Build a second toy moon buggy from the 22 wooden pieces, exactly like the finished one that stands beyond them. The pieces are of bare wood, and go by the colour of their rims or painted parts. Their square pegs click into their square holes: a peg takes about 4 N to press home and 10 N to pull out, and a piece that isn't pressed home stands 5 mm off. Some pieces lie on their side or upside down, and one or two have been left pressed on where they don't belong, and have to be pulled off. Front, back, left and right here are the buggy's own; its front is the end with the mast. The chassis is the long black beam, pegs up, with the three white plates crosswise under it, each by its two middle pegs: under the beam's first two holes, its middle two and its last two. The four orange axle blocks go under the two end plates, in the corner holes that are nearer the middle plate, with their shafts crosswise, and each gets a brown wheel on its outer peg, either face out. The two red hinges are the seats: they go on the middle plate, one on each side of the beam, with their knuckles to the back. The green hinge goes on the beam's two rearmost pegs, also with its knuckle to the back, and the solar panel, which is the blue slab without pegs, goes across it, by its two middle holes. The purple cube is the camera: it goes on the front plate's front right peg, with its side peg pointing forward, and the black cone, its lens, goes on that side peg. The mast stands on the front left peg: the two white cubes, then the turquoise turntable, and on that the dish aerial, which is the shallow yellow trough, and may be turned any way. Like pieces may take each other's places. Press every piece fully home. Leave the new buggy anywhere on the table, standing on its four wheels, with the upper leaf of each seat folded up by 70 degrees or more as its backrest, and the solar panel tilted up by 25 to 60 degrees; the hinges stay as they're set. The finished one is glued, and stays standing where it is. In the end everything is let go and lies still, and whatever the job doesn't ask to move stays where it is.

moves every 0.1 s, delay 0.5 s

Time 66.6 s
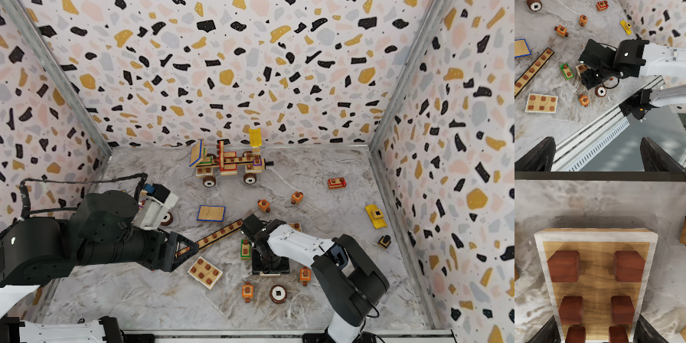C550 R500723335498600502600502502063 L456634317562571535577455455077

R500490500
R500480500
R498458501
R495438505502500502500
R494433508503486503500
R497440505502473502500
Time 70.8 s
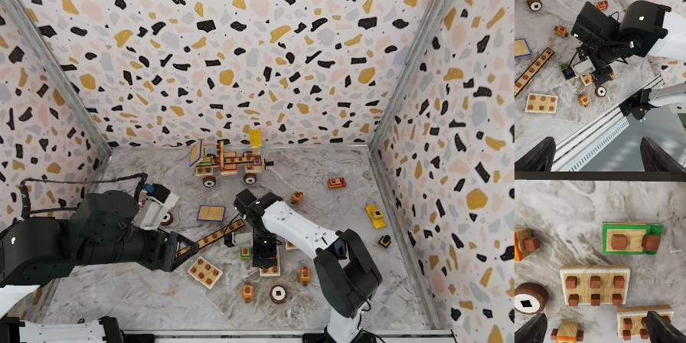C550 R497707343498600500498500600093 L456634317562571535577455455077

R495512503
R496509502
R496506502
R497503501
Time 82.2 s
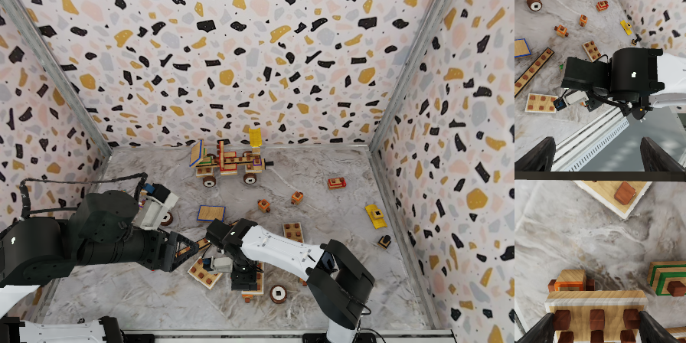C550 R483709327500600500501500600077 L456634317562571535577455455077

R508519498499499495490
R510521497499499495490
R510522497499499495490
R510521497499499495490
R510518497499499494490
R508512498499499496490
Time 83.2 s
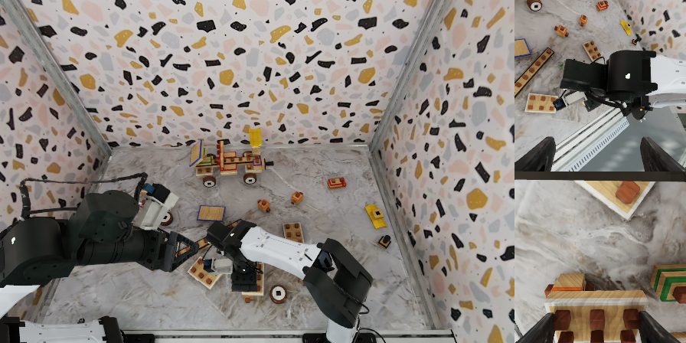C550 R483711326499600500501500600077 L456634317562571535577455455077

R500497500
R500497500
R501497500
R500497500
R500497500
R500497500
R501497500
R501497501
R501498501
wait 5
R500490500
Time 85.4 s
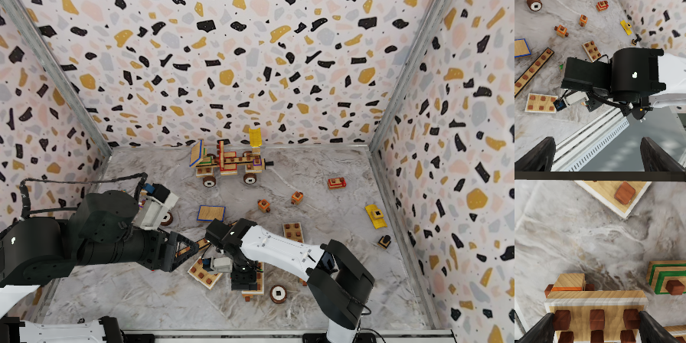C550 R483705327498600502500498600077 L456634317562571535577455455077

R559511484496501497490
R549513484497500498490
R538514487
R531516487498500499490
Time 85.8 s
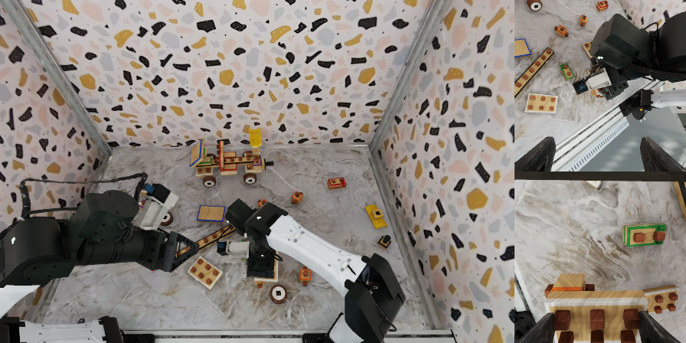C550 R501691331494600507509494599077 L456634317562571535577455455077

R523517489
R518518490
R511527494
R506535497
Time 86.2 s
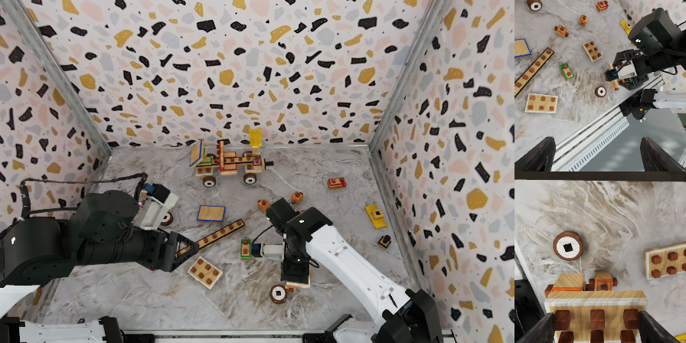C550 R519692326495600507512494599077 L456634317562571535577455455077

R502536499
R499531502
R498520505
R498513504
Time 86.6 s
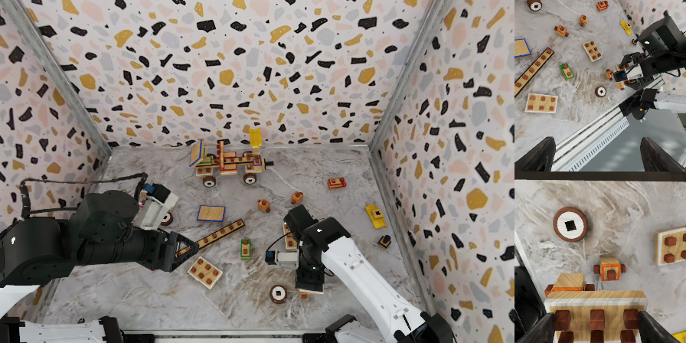C550 R526696323496600506512494599077 L456634317562571535577455455077

R499509503
R500509500
R501509499
R501509498497502500490
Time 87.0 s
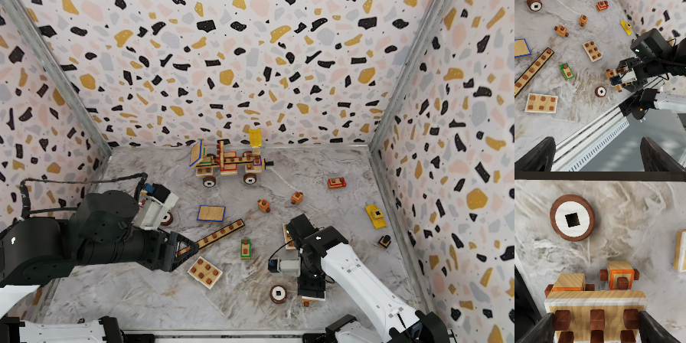C550 R527704322497600505510496599077 L456634317562571535577455455077

R501508498497502500490
R500505498
R499503499
R498501499
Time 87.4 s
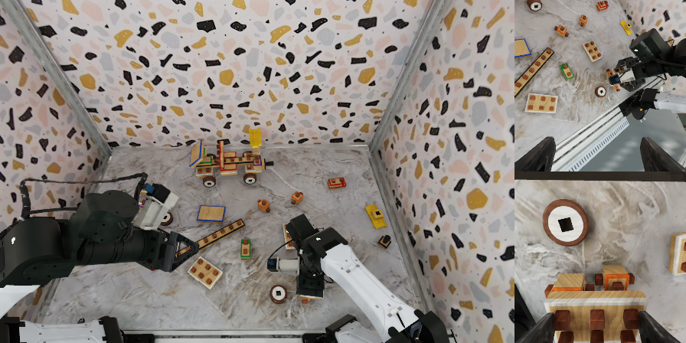C550 R526705323496600507511494599077 L456634317562571535577455455077

hold
hold
hold
hold
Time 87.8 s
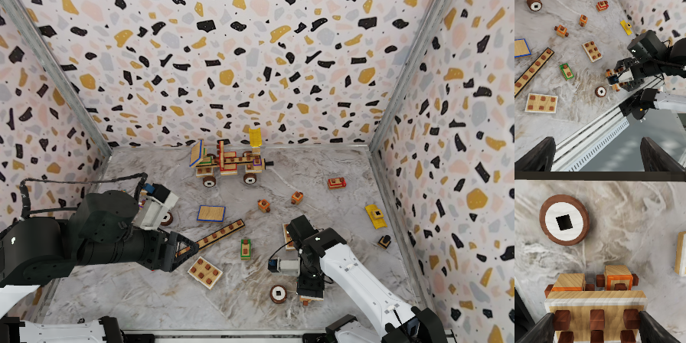C550 R527707323497600505511495599077 L456634317562571535577455455077

hold
R499502499
R498503500498500499490
R499503500
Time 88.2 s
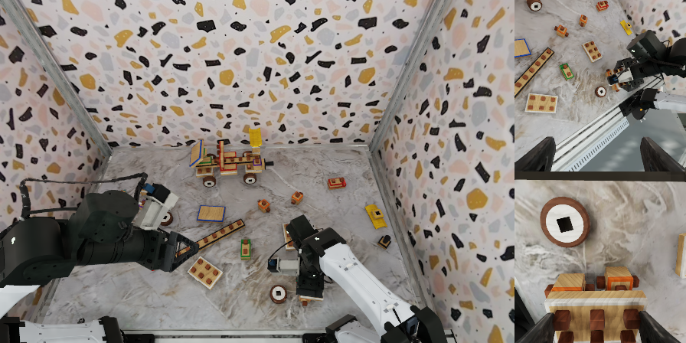C550 R526707323496600505512496599077 L456634317562571535577455455077

R499502501
R499499502
R499498501
R499498501
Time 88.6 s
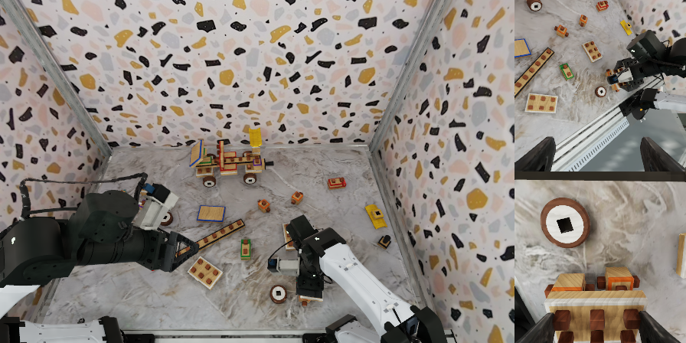C550 R526707323496600504513497599077 L456634317562571535577455455077

R499498501
R499498501
R499498501
R499498501
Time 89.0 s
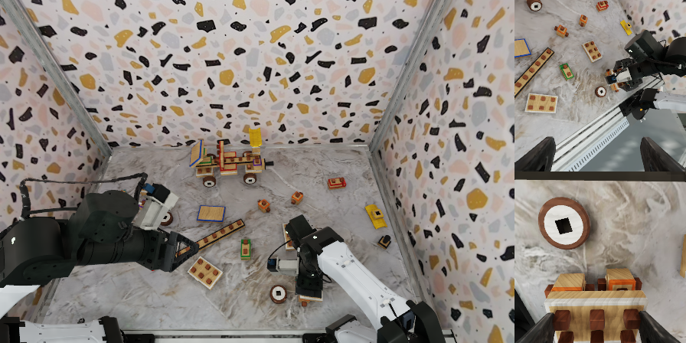C550 R526708323497600503513498599077 L456634317562571535577455455077

R499499501
R499499501
R499499501
R500503499498500499490
R501508498495500497490
R501508498495500498490
R501506498496500498490
R501503499
hold
R502504497
R502507495497500499490
R503511491496500499490
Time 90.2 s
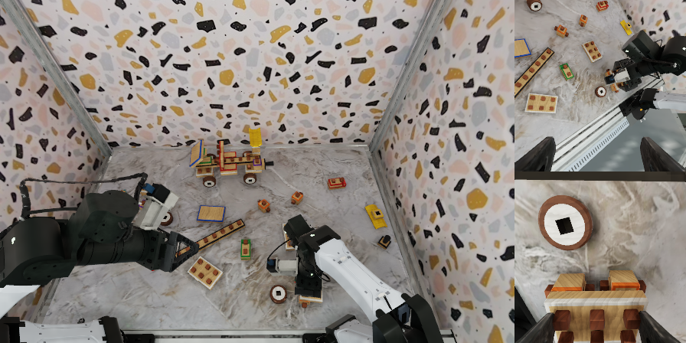C550 R526709322499600499513501599077 L456634317562571535577455455077

R505515487495500498490
R505516486494500498490
R506516484493500498490
R506513484493500498490
R506513485493500498490
R504509490496500499490
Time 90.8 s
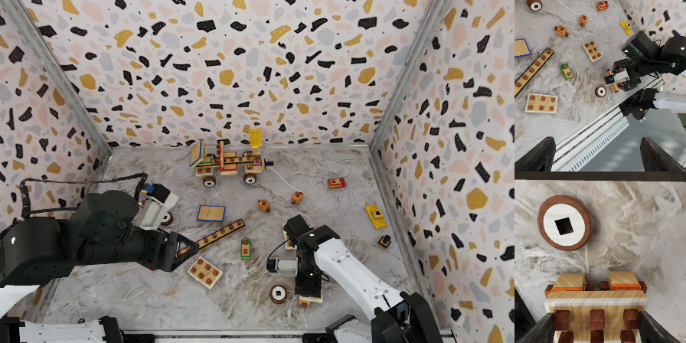C550 R526710323499600499513501599077 L456634317562571535577455455077

R502505495498500500490
R501501498500500500490
R500497501502500501490
R500497501
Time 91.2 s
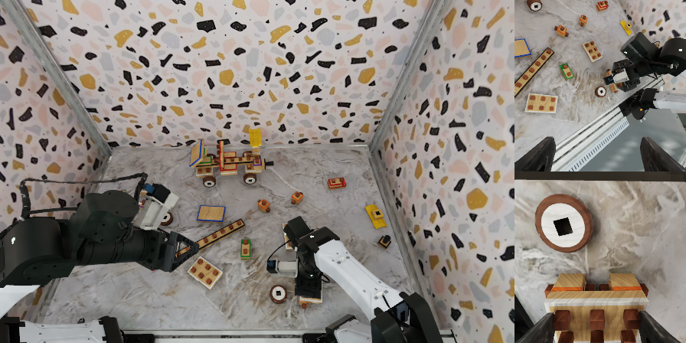C550 R526711322498600499513501599077 L456634317562571535577455455077

R500498501
hold
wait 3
R500501500
R500503500
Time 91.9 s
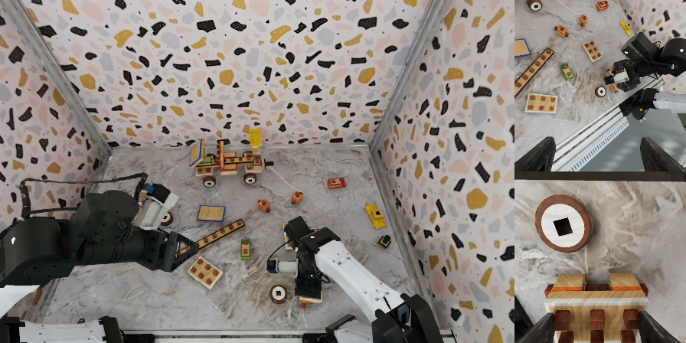C550 R526711322498600500513500599077 L456634317562571535577455455077

R500504499
R501504498
R501504497498500499514
R501504497498500499513
R501503497498500499512
R501503497
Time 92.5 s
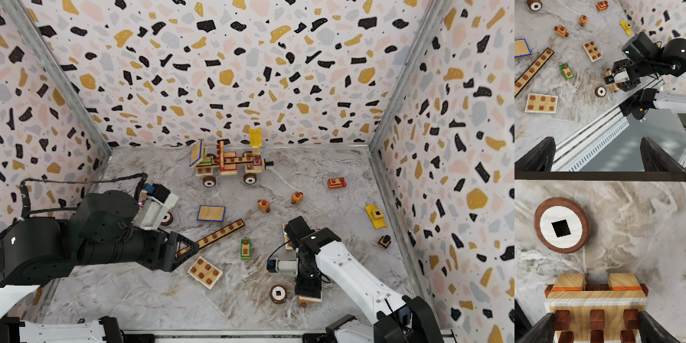C550 R526710323497600502513498599077 L456634317562571535577455455077

R501503497
R501503497
R501492497
R501480498
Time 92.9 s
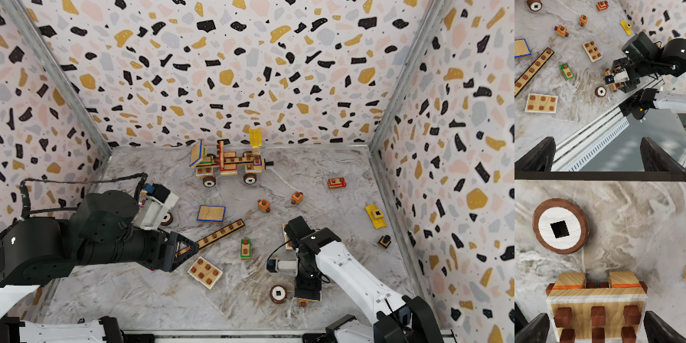C550 R526710323497600502513498599088 L456634317562571535577455455077

R497459509499498500500
R492442522501497502500
R486448548501493504500
R485464564498489505500
R488486575497486505500
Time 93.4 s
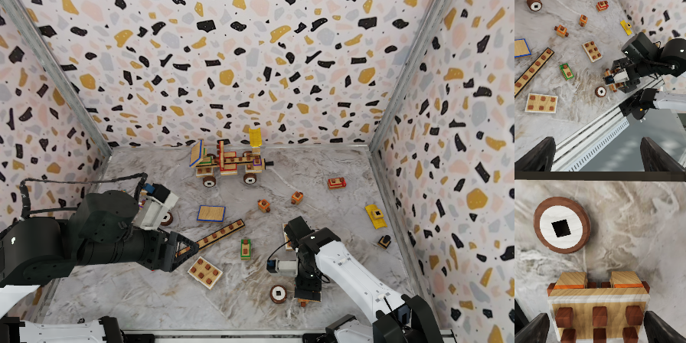C550 R526710322498600500513501599088 L456634317562571535577455455077

R490496578499484507500
R493503566502485507505
R495505557504486507505
R497512538504489505500
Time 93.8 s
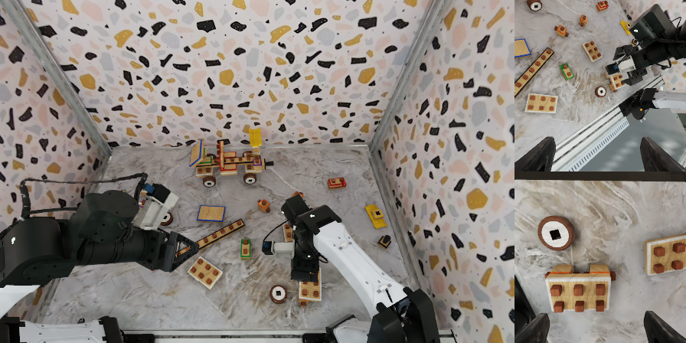C550 R521694336495600502509499600088 L456634317562571535577455455077

R498517527504492504500
R498519516503495503500
R498520510503496503500
R500515505501498502500
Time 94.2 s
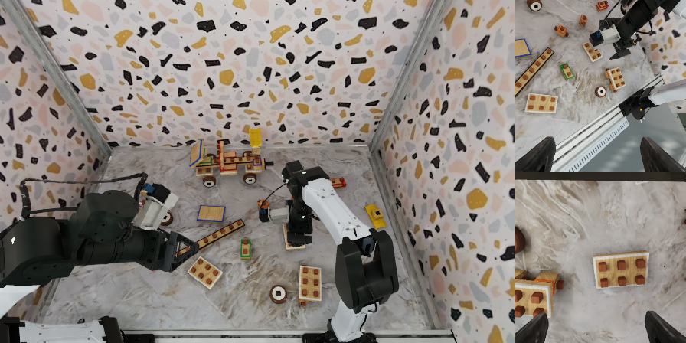C550 R519697359490599498498502600093 L456634317562571535577455455077

R501508505
R501502506
R501501504
R501501503
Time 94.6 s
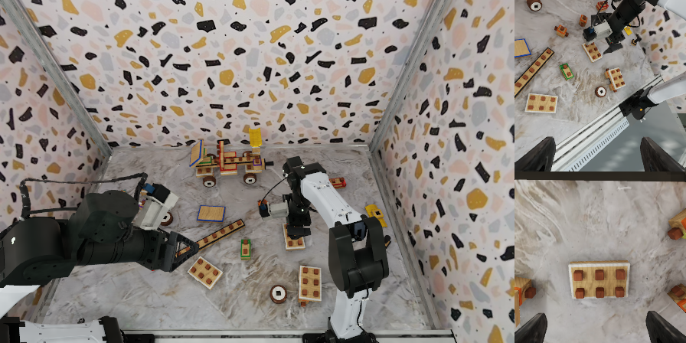C550 R519703364487599499493500600093 L456634317562571535577455455077

R502501503
R502501502
R501501502
hold
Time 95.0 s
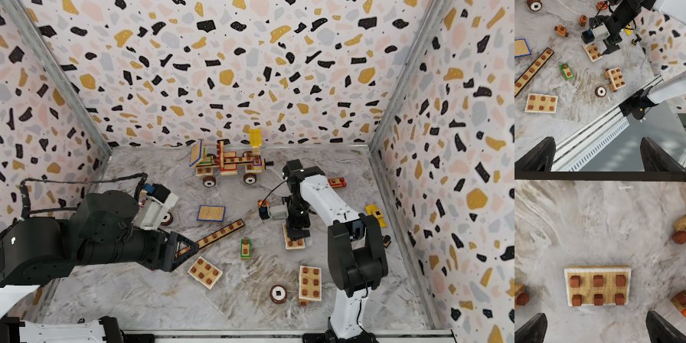C550 R518705365487599500492499600093 L456634317562571535577455455077

hold
hold
hold
R499504501
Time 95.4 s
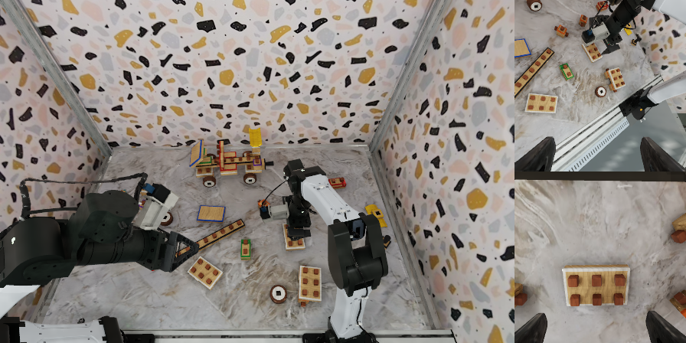C550 R519705365486599499492499600093 L456634317562571535577455455077

R498509500
R497518500
R496527498
R496529498
R496527499
R495520500
R494517500
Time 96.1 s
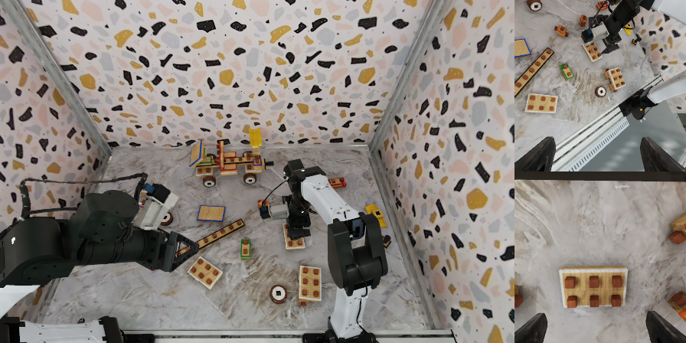C550 R519707366486599500492498600093 L456634317562571535577455455077

R495513499
R496511498
R497508497
R497505497
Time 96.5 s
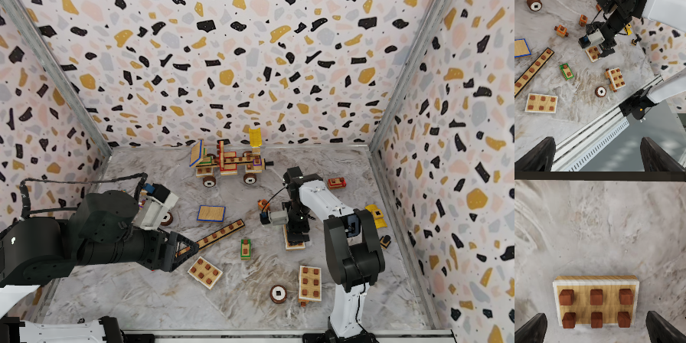C550 R519715365486599499491500600093 L456634317562571535577455455077

R497504496
R497504495
R497504495
R498504495
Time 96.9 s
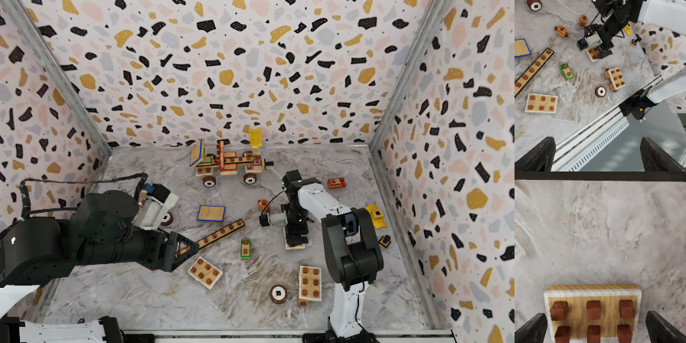C550 R518718366486599501491498600093 L456634317562571535577455455077

R498503495
R500502497499500499492
R500501499500500499492
R500500500500500499495
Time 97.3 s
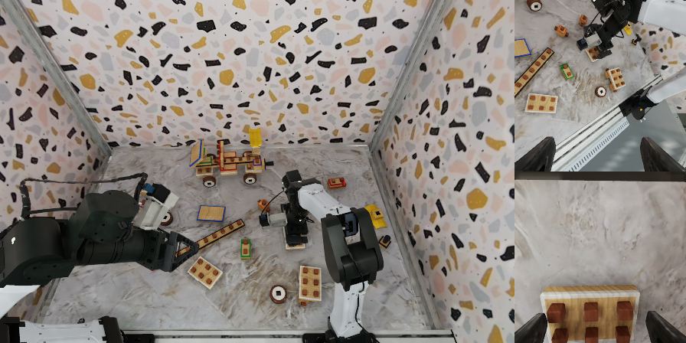C550 R518718366485599501491498600093 L456634317562571535577455455077

hold
hold
hold
R501500500500500499460
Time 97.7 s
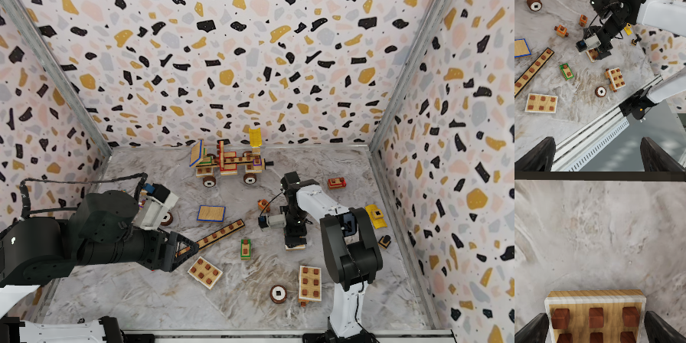C550 R517719365486599500492499600085 L456634317562571535577455455077

R501500500500500499460
R501500500500499499460
R501499501500500500460
R501499501500500500460
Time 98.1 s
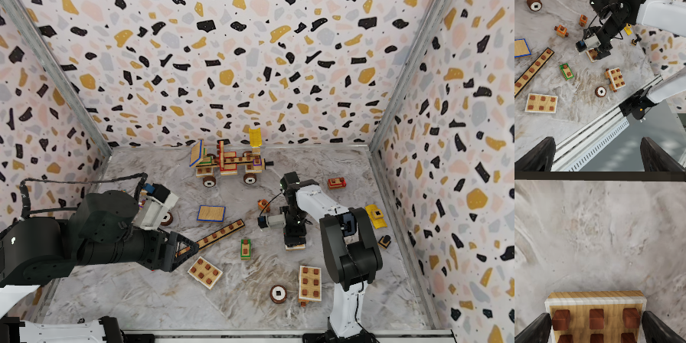C550 R517719365486599500492499600085 L456634317562571535577455455077

R502500500
R501499500
R501499500
R501500501
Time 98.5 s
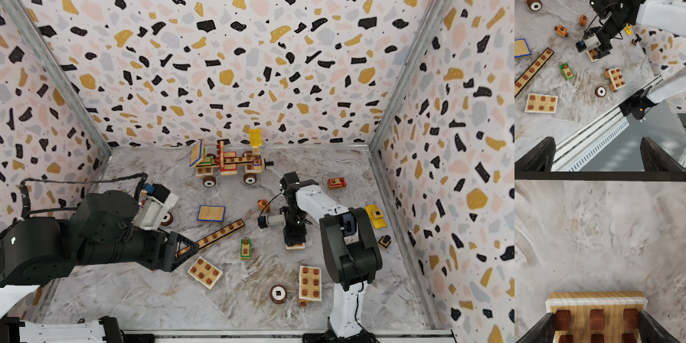C550 R517719365486599500492499600077 L456634317562571535577455455077

R501489501
R501478501
R501457506501502500490
R500438512502504500490
R502435533503519500490
R505441548502533500490
R511463557499545500490
R517482558496551501490
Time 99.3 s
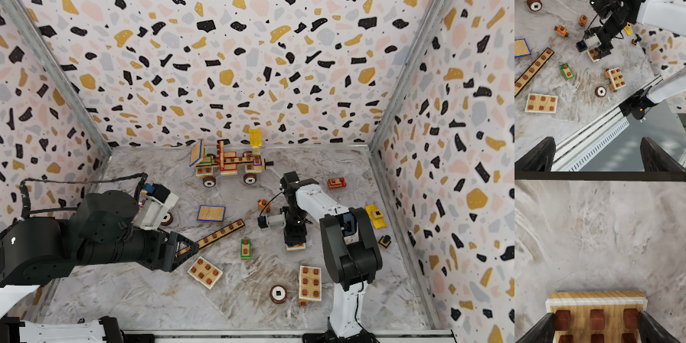C550 R517716365487599498492501600077 L456634317562571535577455455077

R520497548495550501490
R519500543497548502490
R514511526499535502490
R509521516501523502490
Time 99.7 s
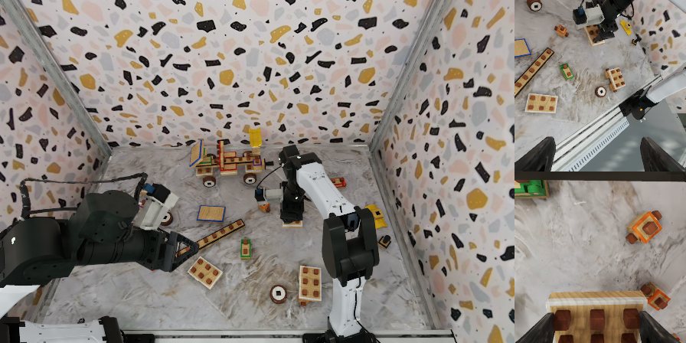C550 R515696381485599508514494599077 L456634317562571535577455455077

R505523507502513501490
R502519508504507501490
R501505512506504501490
R501495513507503501490
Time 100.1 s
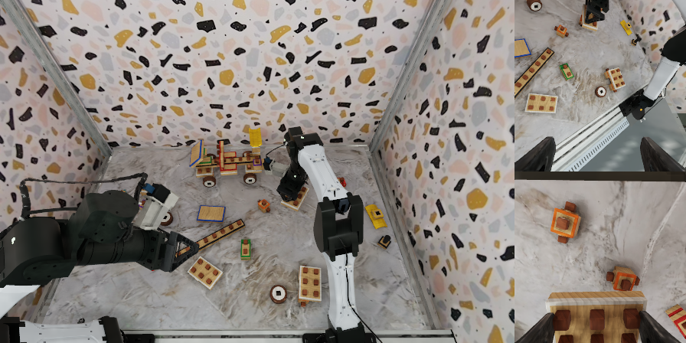C550 R521698395489599509556499583077 L456634317562571535577455455077

R501493511506502501490
R502493508505502501490
R502493507505501501490
R502493507504501501490
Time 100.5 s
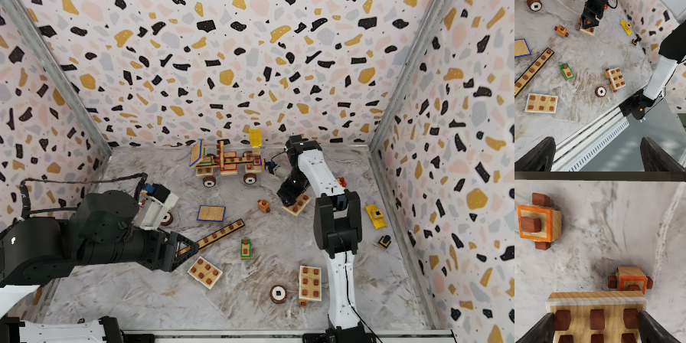C550 R521708394490599506564502577077 L456634317562571535577455455077

R502493505504501501490
R502492504503501501490
R501492503503501501490
R500492501
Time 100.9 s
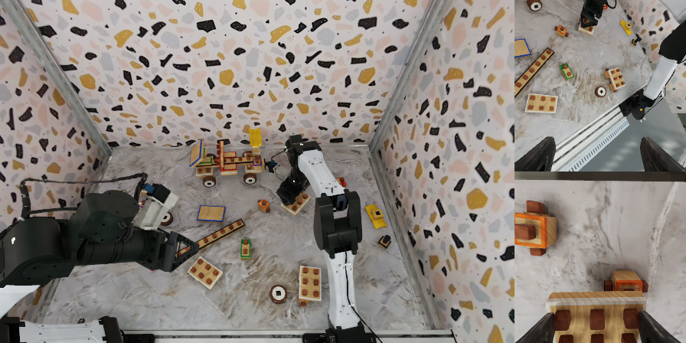C550 R521708396490599508564501577077 L456634317562571535577455455077

R499493501
R499494500
R499496500
hold
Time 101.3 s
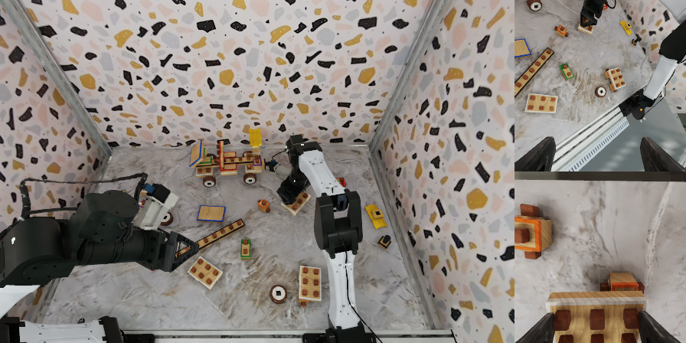C550 R522708397490599510565500576077 L456634317562571535577455455077

hold
hold
R500512498497500499490
R500524498495500499490
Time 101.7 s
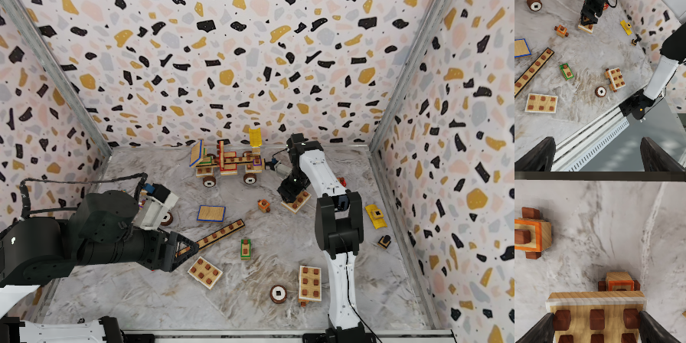C550 R522706397489599512565498576077 L456634317562571535577455455077

R500523498495500499490
R500521498495500499490
R500519499495500499490
R500519499495500499490
R500523496494500499490
R501527493492500499490
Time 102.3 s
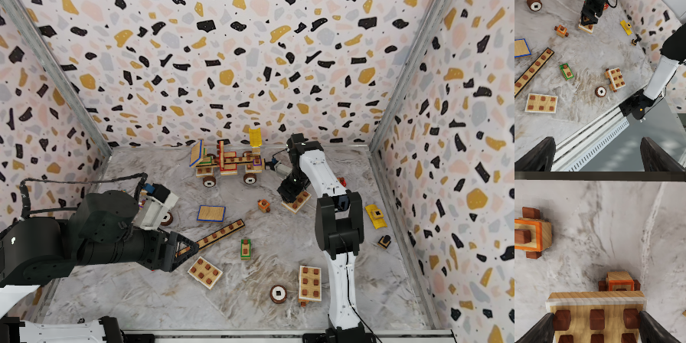C550 R522707397489599511565499576077 L456634317562571535577455455077

R501530489491500499490
R502531486490500499490
R502531484490500499490
R502532482489500498490
R502530483489500499490
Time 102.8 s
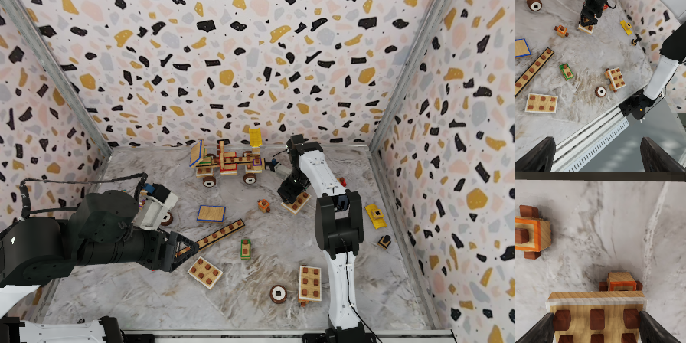C550 R522709397490599509566500576077 L456634317562571535577455455077

R502529483489500499490
R501520490493500499490
R500511496497500499490
R500504500499500500490
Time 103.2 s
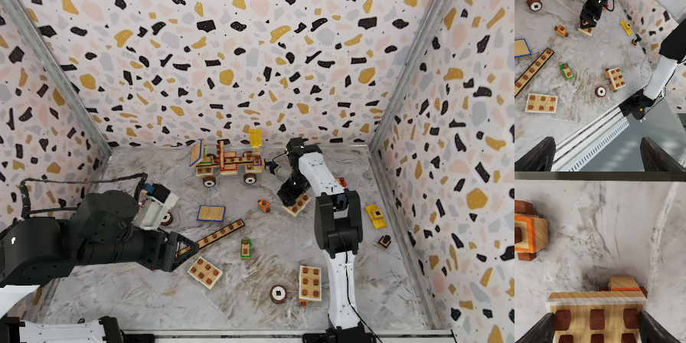C550 R522711396490599509566500575077 L456634317562571535577455455077

R500496503501500500490
R500497503
R499497503
R500497503
R500497503
R499497503
R500497503
R499497503
R500498502
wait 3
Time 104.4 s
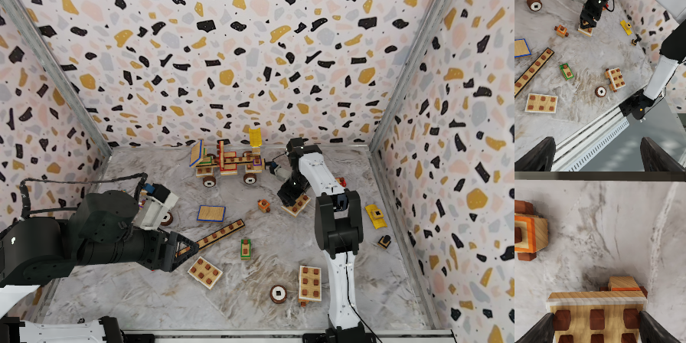C550 R522710396489599509566500575077 L456634317562571535577455455077

hold
hold
hold
R500491501
